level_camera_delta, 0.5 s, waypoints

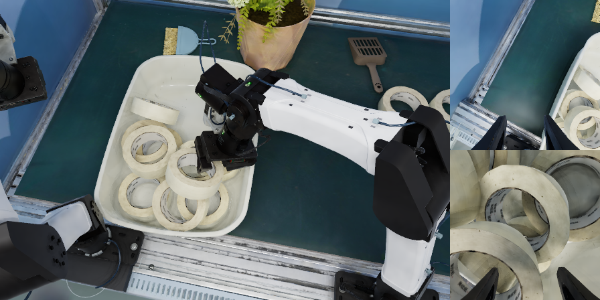R -21 637 303, -34 93 -12, 90 36 25, 61. L -356 485 380, -14 87 47, 95 -1 31, 41. Camera 746, 0 88 47, 100 0 0

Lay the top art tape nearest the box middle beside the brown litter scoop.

R497500499505501502501 L500500500500500500501
